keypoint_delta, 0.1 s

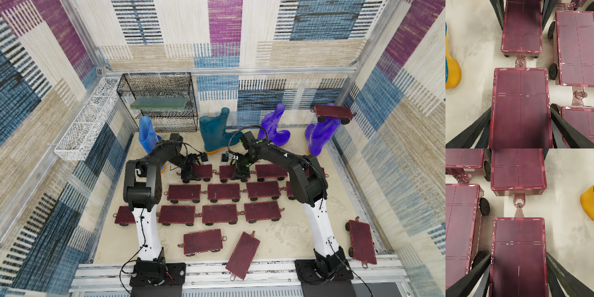R 34 836 533, -59 81 -1, -3 -1 100, 75. L -128 824 526, 58 81 5, 7 1 -100, 75. Camera 879, -1 78 63, 100 2 0

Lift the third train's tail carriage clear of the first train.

R500502499502500507503502490 L500515503499497498500505484
